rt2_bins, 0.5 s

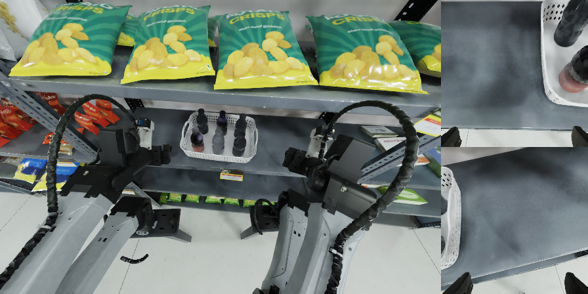R 158 -288 163, 74 -22 -63, -33 -94 -6, 81. L 227 207 137, 78 -7 -62, -9 -100 0, 92. Camera -85 -2 561, 59 -4 -81, -4 -100 2

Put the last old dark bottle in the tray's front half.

0 128 128 128 128 128 128 32 98 176 150 120 120 198 0
